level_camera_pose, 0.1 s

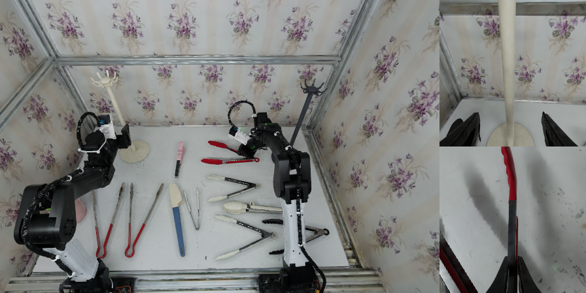R 107 829 669, -47 84 26, 50 1 86, 8. L -389 657 649, -5 9 99, 100 0 6, 69. Camera 891, 1 76 65, 100 -2 0
R527707417453584526550501586008 L403664412495509599600500506069

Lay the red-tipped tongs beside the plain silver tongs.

R526703417446581522540502592000 L403664412495509599600500505070
